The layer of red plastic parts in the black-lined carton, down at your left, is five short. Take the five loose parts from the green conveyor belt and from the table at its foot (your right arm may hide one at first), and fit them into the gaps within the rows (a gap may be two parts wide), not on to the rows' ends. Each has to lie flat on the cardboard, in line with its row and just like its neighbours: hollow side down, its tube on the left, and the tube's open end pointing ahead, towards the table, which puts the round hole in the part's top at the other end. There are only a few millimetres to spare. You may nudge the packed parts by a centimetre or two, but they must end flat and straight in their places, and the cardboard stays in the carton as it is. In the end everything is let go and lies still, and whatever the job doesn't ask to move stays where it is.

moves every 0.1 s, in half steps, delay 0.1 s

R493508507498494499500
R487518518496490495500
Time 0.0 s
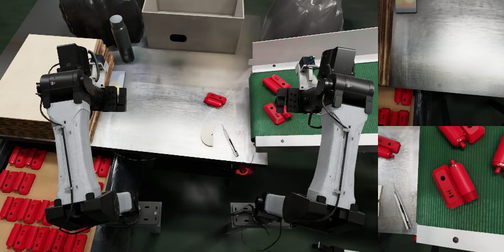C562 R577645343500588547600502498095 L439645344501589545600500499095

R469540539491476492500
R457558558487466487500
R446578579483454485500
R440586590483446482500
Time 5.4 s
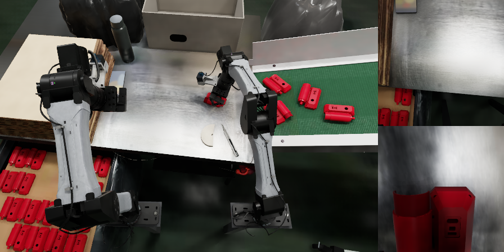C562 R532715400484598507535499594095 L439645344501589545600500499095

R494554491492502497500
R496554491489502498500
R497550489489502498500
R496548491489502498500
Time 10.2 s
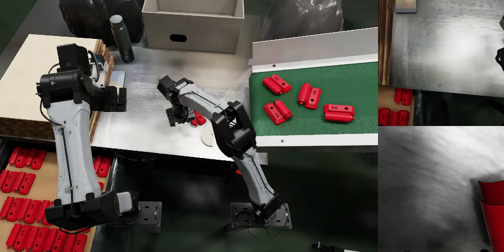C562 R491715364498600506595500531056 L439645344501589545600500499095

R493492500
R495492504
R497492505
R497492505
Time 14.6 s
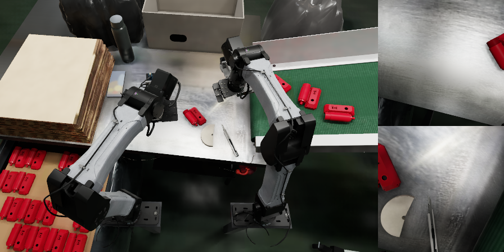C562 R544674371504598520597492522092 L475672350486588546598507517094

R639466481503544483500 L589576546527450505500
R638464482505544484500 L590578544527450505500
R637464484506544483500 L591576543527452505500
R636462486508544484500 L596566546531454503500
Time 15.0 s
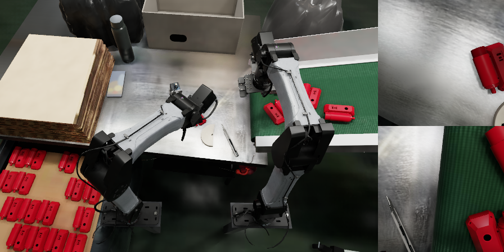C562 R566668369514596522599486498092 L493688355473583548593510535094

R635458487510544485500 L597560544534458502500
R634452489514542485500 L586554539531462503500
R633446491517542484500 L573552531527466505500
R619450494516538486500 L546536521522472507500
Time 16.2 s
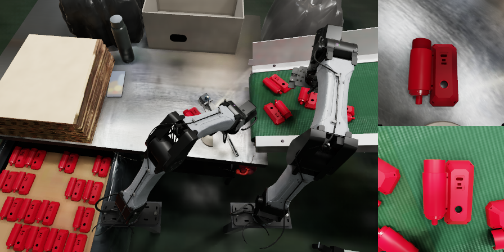C562 R602657366532591525589480460092 L516703364462574556581497559094

R513496510501504494500 L490502496499500509500
R511496509500504496500 L495502497
R509500508
R504508505
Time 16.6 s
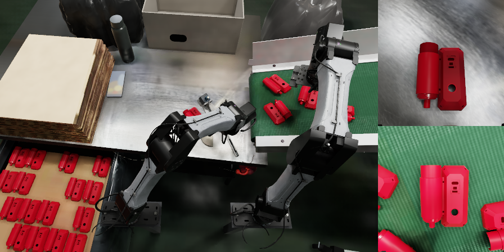C562 R603655367534590527588479458092 L515704363458572555581501559094

R502514501
R500510500
R498506499
hold
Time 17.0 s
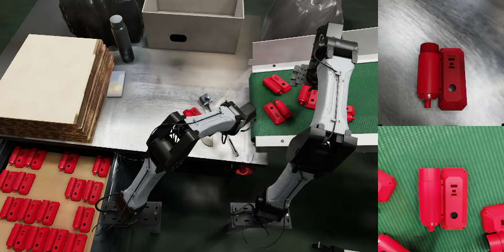C562 R604656367535590526588478458092 L515703363458572555581502559094

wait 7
R506516501496500502500 L496514507
R513530506493500503500 L492528514
R525554513490500505500 L481552526
R532570520489500507500 L473570532
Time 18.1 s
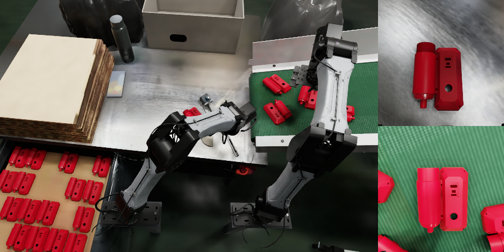C562 R605658367534591524588478457092 L516705364459572556581500559094

R531568522490500508500 L467570538
R523558524494498506500 L471560539
R517544522500496504500 L479544534
R512536519502494504500 L485536528
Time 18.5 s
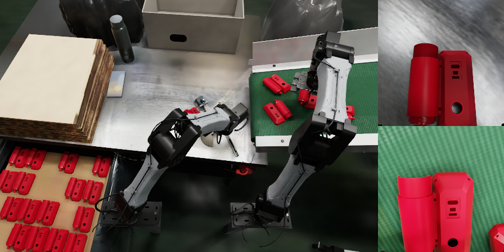C562 R610670369532594515587477457092 L511715369458572556580501559094

R513530517502496504500 L484532523
R511526516 L484530518
R507522516 L484526514
R504522512 L484524514
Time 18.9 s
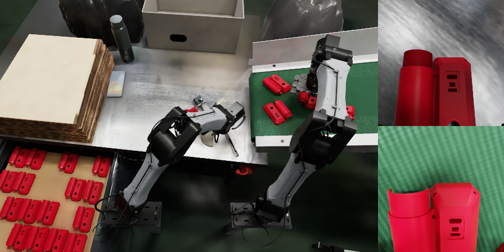C562 R612674370531594515587478457092 L510718372459571557581500559094

R504520512 L484524511
R506522513 L481526512
R507520511 L480526509
R505516510 L482522506
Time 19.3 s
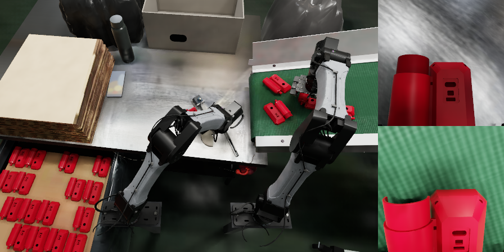C562 R612677371531594515587478457092 L509720374459571557581500559094

R502512508 L486518503
R501508510 L488514500
R500506507 L488514500
R499506506 L488514500
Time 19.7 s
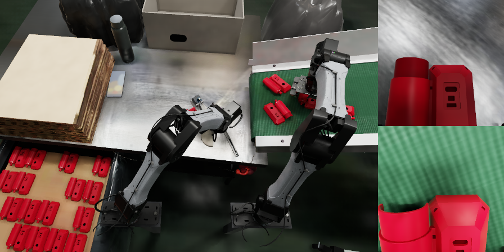C562 R613677371531594516587478457092 L509721375459571557581500559094

R499506506 L487514499
R500506504 L489512498
R500504504 L492512497
R499504502 L493510496
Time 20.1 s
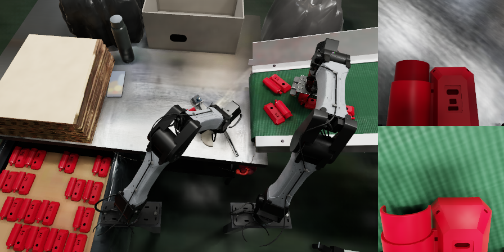C562 R613678372530594517588479458092 L508721375459571557582501558094

R499504502 L495510497
R499504502 L495510497
R499504502 L496510495
L498510496
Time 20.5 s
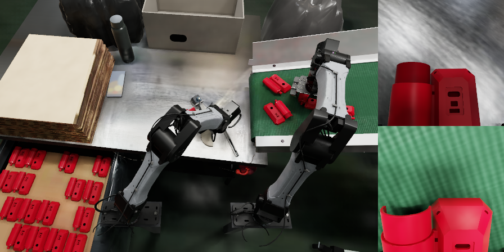C562 R613678372530594517588479458092 L507721375458570557582501558094

L499508494
L499508494
R499500502500500500490 L499504494497500498487
R497496501500498500490 L499498494497500498487
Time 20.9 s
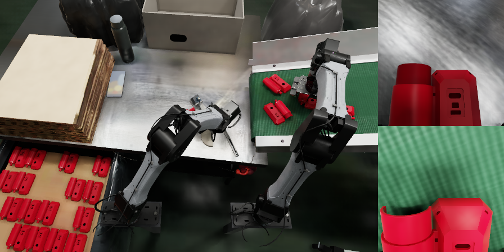C562 R613678372530594517588479458090 L507721375458570557581502558092

R500496500499500497469 L502498497497500498467
R500496500498500499474 L506500494495502497474
R499496497498500499486 L509498494496502495486
R502496497498500499487 L509498494495502497487
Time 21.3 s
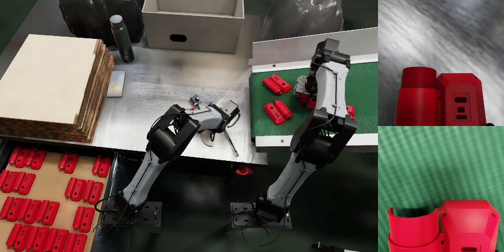C562 R613678372530594518589480458070 L506721375457570557581502559069

R501496498498500499487 L509500494495502497487
R499496497 L509498494495502497490
R499496497 L509498494495502497490
R498484496 L509486494495502497490
R495472497 L509472494
R483442497 L504440490495502497490
R471414494 L498408487495504497490
R428424495500498500490 L463392468495508497490
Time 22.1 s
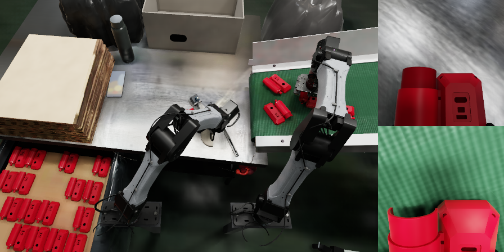C562 R612673374529594517589480459070 L505720374457573554581504559069

R393450490496498502490 L435380457502512497490
R366492485491496506490 L407386445507516497490
R360502486494498506490 L403398451510520495490
R367508486499502506490 L409414457513524494490
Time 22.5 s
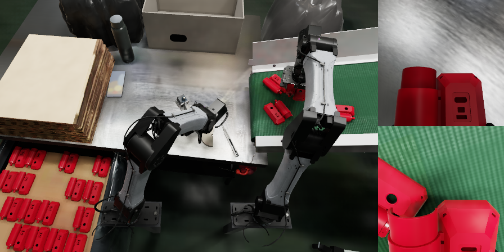C562 R595670376526595517592481465070 L491711364459576550582507556069

R372504486501504506490 L411422461513524494490
R376500487506504506490 L413422462513526494490
R375498488506504506490 L412422464515526495490
R375504486506504506490 L410422463514528497490
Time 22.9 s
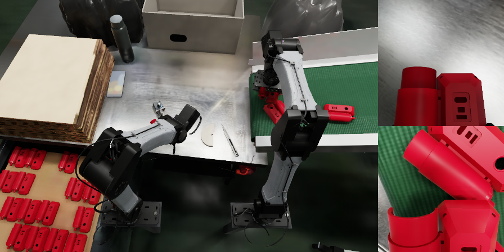C562 R569677376522597513594483470070 L468704351466579551587505549069

R374508487506504509490 L409426460514528500490
R374524483504504509490 L408430459512530500490
R376532484504504509490 L405434455511532502490
R376542484503504511490 L402440453508534505490
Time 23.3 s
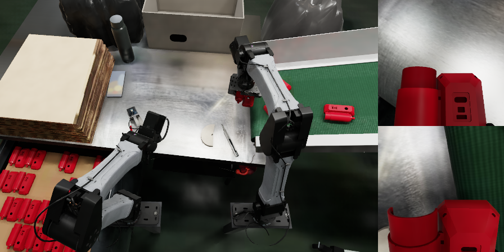C562 R547680374518597515595486474070 L449697341473579555589500545069

R374548483503502511490 L403446447506538506490
R375552481503502511490 L403460447505542508490
R376550480503502511490 L406468451504546509490
R376550480503502511490 L409482460504552509490
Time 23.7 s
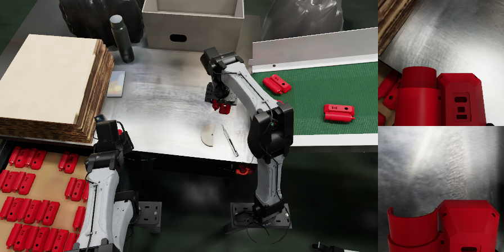C562 R526689370514598515597490478070 L426693329474579556590498544069

R376552480503502511490 L414486472506558509490
R376552480503502511490 L411492487513560510490
R374550478502502513490 L403484501518562516490
R372544482503502514490 L389482516525560525490
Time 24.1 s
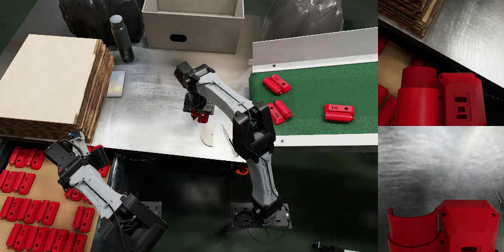C562 R506701366511599513598492481070 L410702319491584553593488535069

R369536487505500515490 L372484520527554533490
R392538492506502513490 L363496523527550536490
R414544494505502510490 L357508522523544535490
R454540498505506508490 L355516521521540534490
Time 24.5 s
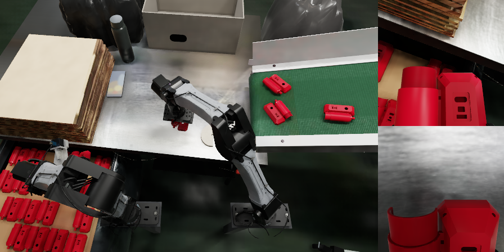C562 R489709363506599514599497484070 L395709317501580559597485520069

R476530504505506508490 L355520518518536535490
R490510508506506506490 L354524515516534531490
R497500505504504505490 L356528512515532528490
R500494504 L359532511513530525490
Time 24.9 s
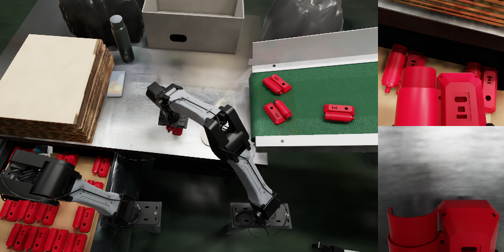C562 R485715363503599515599499484070 L370721317504577564599490505069

R502494501 L368534508512528519490
R503494499 L387528507512528515490
R506494499 L401522507511526512490
R506494499 L433508510509522508490
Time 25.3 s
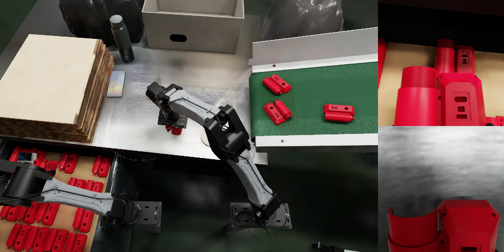C562 R484716363503599516599500483070 L350732315506575566600496495069

R503492499 L455496512508518505490
R502488501 L481482516507514504490
R499488502 L492474516507510504490
R499488502 L497472517505506503490
